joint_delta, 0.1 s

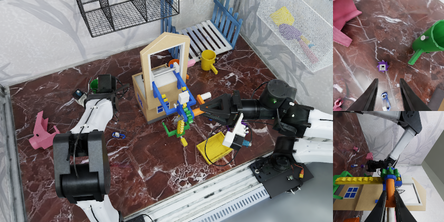R joints 42 40 25 15 -26 -90, 171 -54 285, 38 92 1, -1 -1 100, 17. L joints -19 104 70 -35 -22 -51, 403 230 70, 44 25 -86, 57 -82 6, 45. Camera -105 181 857, 47 -21 -86, -40 -92 0

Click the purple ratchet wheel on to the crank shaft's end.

R500500500500500500483 L508507495484482499499
